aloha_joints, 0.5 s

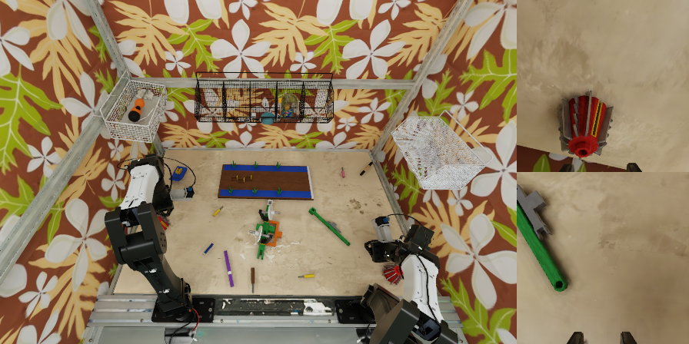R joints -37 52 28 -43 -28 -37, 199 -355 68, 53 16 -83, 14 -98 -11, 23. L joints 17 103 87 -76 -6 83, 309 413 120, -6 9 -99, -92 -40 2, 34. Camera -109 64 874, 63 0 -78, 0 -100 1
[0.291, 1.796, 1.524, -1.320, -0.098, 1.450, 0.37, -0.653, 0.913, 0.484, -0.756, -0.491, -0.652, 0.25]

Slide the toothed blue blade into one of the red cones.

[0.336, 1.844, 1.595, -1.334, -0.255, 1.445, 0.37, -0.743, 1.042, 0.574, -0.656, -0.394, -0.649, 0.24]
